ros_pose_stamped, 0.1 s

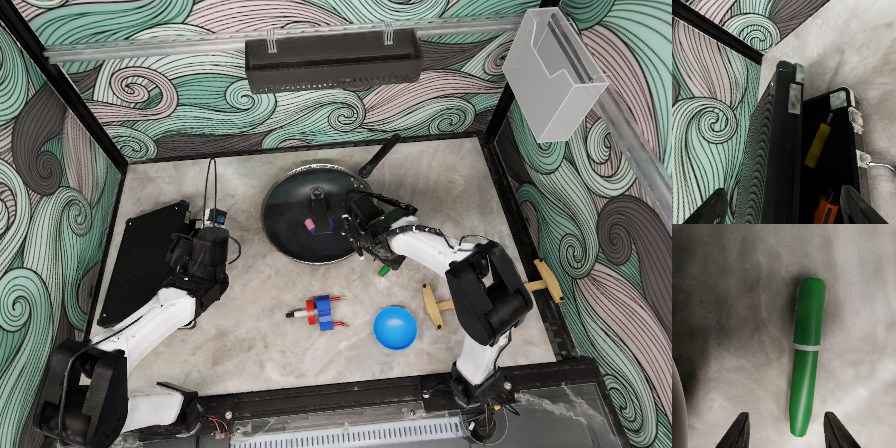R 329 -178 69, 29 -19 -94, -66 -75 -5, 43. L 360 292 155, 76 49 -43, 4 -70 -72, 67. Camera -116 -31 968, 52 -2 -86, -9 -100 -3
right_pose: {position: {x: 0.3286, y: -0.1777, z: 0.0691}, orientation: {x: 0.918, y: -0.353, z: 0.174, w: 0.039}}
right_gripper: {position: 0.0430}
left_pose: {position: {x: 0.3599, y: 0.2916, z: 0.1554}, orientation: {x: -0.833, y: 0.146, z: -0.393, w: 0.361}}
left_gripper: {position: 0.0670}

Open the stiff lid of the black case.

right_pose: {position: {x: 0.3127, y: -0.1723, z: 0.0654}, orientation: {x: 0.915, y: -0.381, z: 0.126, w: 0.052}}
right_gripper: {position: 0.0418}
left_pose: {position: {x: 0.3530, y: 0.3003, z: 0.1534}, orientation: {x: -0.810, y: 0.172, z: -0.356, w: 0.433}}
left_gripper: {position: 0.0660}
